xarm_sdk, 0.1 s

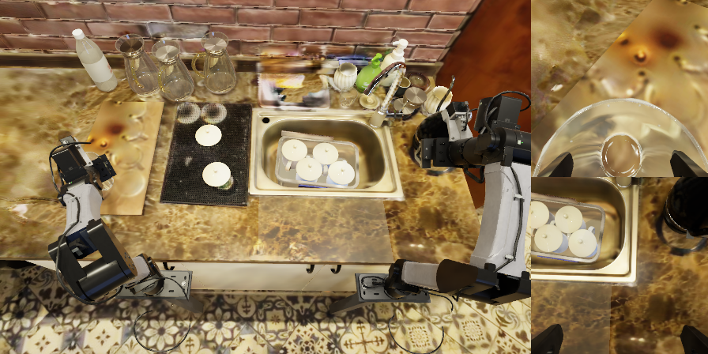R 275 -394 306, 48 0 -88, 1 -100 1, 92. L 310 555 130, 61 39 -69, 53 -85 0, 76. Camera -140 47 964, 46 -2 -89, 1 -100 2
right.set_servo_cartesian([275.3, -394.0, 306.5, 179.5, -28.8, 1.0])
right.set_gripper_position(850)
left.set_servo_cartesian([309.5, 555.5, 130.2, -179.6, -46.5, 31.5])
left.set_gripper_position(699)

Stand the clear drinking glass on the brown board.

left.set_servo_cartesian([310.5, 557.0, 102.5, -179.7, -46.4, 33.3])
left.set_gripper_position(505)
